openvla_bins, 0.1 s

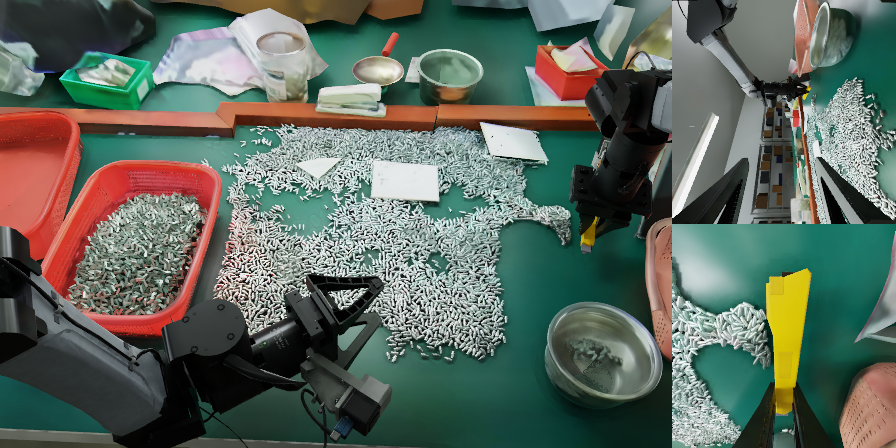R 373 7 836, 0 63 77, 95 24 -20, 18. L 39 89 624, 86 -38 32, 1 66 76, 69. Camera 687, -1 -65 -76

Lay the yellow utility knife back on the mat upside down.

128 129 130 127 128 127 0 128 128 128 128 128 128 194
